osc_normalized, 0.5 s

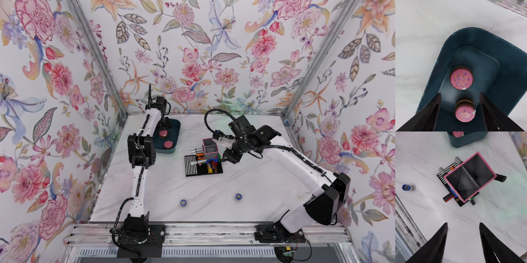R 286 -72 223, 29 31 -90, 85 -51 9, 55. L 540 278 83, 25 8 -96, 34 -94 1, 69. Camera -124 71 882, 63 -1 -77, 0 -100 1

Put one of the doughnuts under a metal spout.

[0.000, 0.000, 0.000, 0.000, 0.000, 0.000, -0.17, 0.050, 0.007, -0.161, 0.000, 0.000, -0.003, -0.48]
